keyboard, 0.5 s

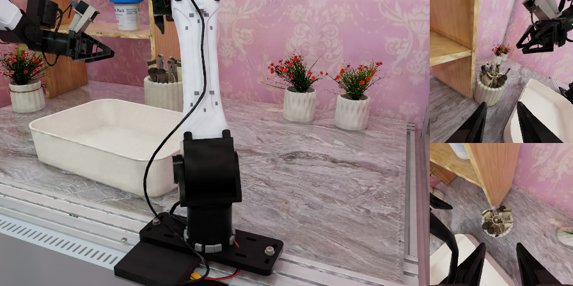R -99 126 1013, -13 75 65, 98 0 20, 50. L -274 191 1055, 99 17 2, 7 -31 -95, 49. Camera 378, 0 39 92, 100 0 0

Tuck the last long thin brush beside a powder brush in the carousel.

esc
